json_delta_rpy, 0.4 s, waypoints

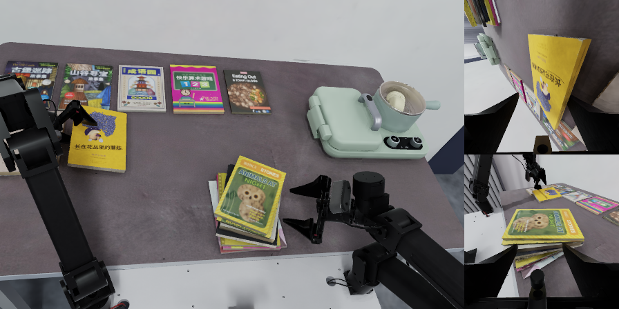R 160 -135 111, 39 81 -43, 90 -44 -1, 87. L 429 363 64, 27 -73 -63, -1 65 -76, 87. Camera -251 201 839, 60 -23 -77, -14 -97 18

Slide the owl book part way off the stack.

{"right": {"position": {"x": 11.3, "y": 11.4, "z": -6.3}, "rotation": {"roll": 0.1, "pitch": -0.6, "yaw": -1.4}, "grip": 1.00}, "left": {"position": {"x": -3.8, "y": 33.7, "z": 5.4}, "rotation": {"roll": 2.6, "pitch": 1.0, "yaw": -0.6}, "grip": 1.00}}
